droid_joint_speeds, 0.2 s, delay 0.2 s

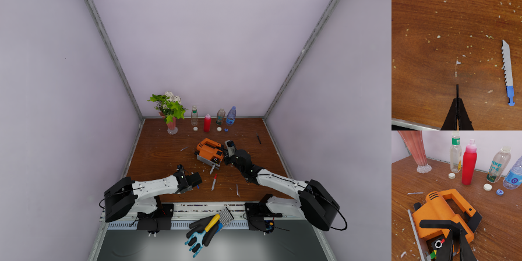R joints 39 71 28 18 10 5, 313 -104 159, 82 40 -41, 44 -90 1, 8. L joints -64 72 36 -50 -19 -76, 132 161 52, 32 8 -94, 22 -98 -1, 2. Camera -116 87 895, 63 -1 -78, -1 -100 1

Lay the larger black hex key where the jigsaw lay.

[-0.57, 0.77, 1.31, -1.47, -0.22, -0.02, 0.95, -0.01, 0.18, -0.09, 0.19, -0.01, 0.00, 1.00]
